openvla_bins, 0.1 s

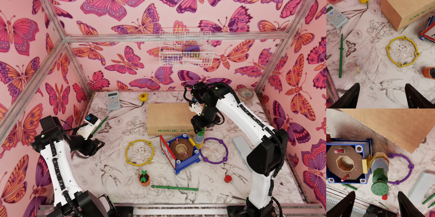R 180 92 813, -3 61 79, 88 -36 31, 67. L -283 134 751, 35 7 93, 85 40 -35, 68. Camera 880, -1 -64 -77

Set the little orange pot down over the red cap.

125 128 125 132 126 131 188 128 128 128 128 128 128 188
